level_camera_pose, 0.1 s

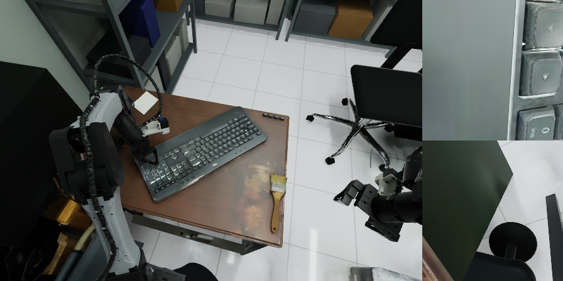R 365 572 117, -12 98 15, 75 19 -63, 93. L -208 672 326, 35 90 -24, 51 -40 -76, 93. Camera 705, 0 87 50, 100 0 0
R591643279488598515575519437093 L448668332535590476551460424093

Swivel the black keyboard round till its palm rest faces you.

R591643279488598515576519437093 L452667321537586466551450430092
